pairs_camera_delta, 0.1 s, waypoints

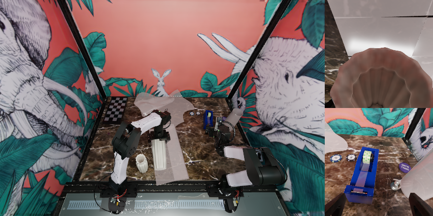R 374 126 935, 18 -46 87, 98 4 -18, 97. L -24 234 889, 0 78 63, 99 -10 13, 96. Camera 882, 2 -65 -76

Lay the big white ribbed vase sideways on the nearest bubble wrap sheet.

R: position x=+0 y=+0 z=+0 | L: position x=-1 y=-46 z=-45 rotation rx=+7.9 ry=-0.8 rz=+0.9 grip=+1
